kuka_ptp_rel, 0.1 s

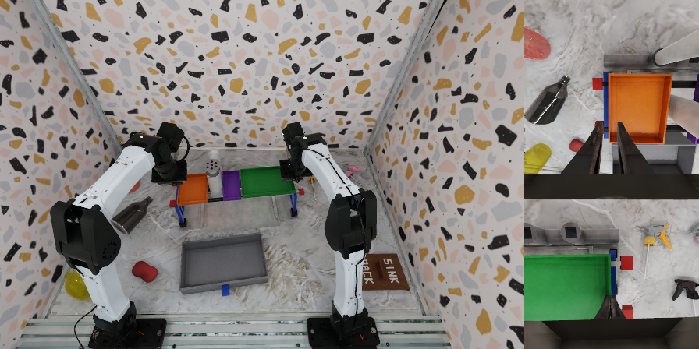R joints 16 119 113 -66 3 9, 457 -183 161, 32 3 -95, 11 -99 1, 3. L joints -15 109 104 -69 -8 -21, 413 212 194, 31 5 -95, 11 -99 -2, 18. Camera -128 -58 873, 64 -2 -77, -1 -100 1

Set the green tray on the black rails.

R: PTP_REL {A1 0.02, A2 -0.12, A3 -0.71, A4 0.52, A5 0.04, A6 0.00}
R: GRIP(0.0)
L: GRIP(18.5)
